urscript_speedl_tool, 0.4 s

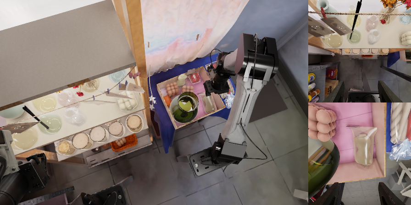R 308 953 332, 3 99 -14, 98 -1 18, 61. L -290 496 -3, -18 85 49, 94 -1 35, 54. Camera 751, 1 96 28, 100 -1 0

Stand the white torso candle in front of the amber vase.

speedl(in_tool([0.002, 0.011, 0.114, -0.40, 0.04, -0.15]), a=5) # right
rq_move(87) # right
speedl(in_tool([0.000, 0.000, 0.000, 0.00, 0.00, 0.00]), a=5) # left
rq_move(103) # left
